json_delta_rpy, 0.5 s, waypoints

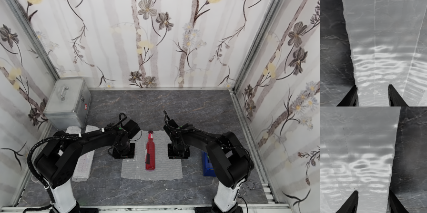R 259 -144 15, 1 2 -100, 1 -100 -2, 45. L 264 107 15, 2 -4 -100, 1 -100 4, 44. Camera -120 -48 891, 63 -1 -78, -1 -100 1

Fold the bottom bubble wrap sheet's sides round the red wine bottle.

{"right": {"position": {"x": -2.4, "y": 10.3, "z": -6.3}, "rotation": {"roll": -6.8, "pitch": 1.1, "yaw": -2.1}, "grip": 0.51}, "left": {"position": {"x": -4.6, "y": -2.2, "z": -5.2}, "rotation": {"roll": 7.2, "pitch": 1.6, "yaw": -1.3}, "grip": 0.50}}
